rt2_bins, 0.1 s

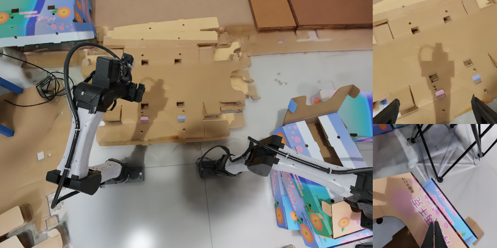R -245 -621 342, -37 -60 -71, -88 48 5, 0. L 278 121 333, 58 -25 -78, -39 -92 1, 90. Camera -151 -29 1017, 36 -6 -93, -8 -100 3

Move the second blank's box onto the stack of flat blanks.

0 128 128 127 128 126 127 255 128 128 128 128 128 128 0
